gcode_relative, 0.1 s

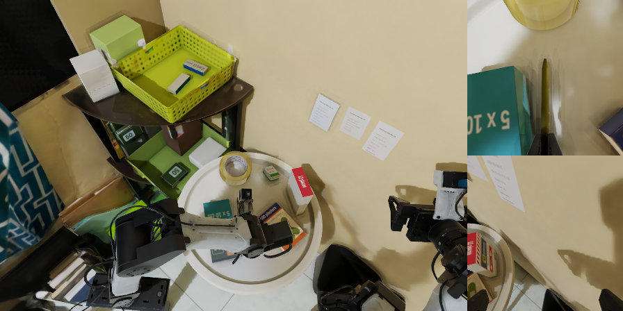R 188 -347 394, 83 2 -55, 2 -100 0, 95. L 217 22 124, 61 17 -77, 10 -99 -13, 8. Camera -83 31 960, 53 3 -84, 7 -100 1

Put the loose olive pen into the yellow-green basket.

T1 G91 G1 X0.0 Y0.0 Z0.0 A0.0 B0.0 C0.0 S94.6
T2 G91 G1 X-0.2 Y-0.4 Z0.6 A-0.1 B-0.1 C0.1 S0.7
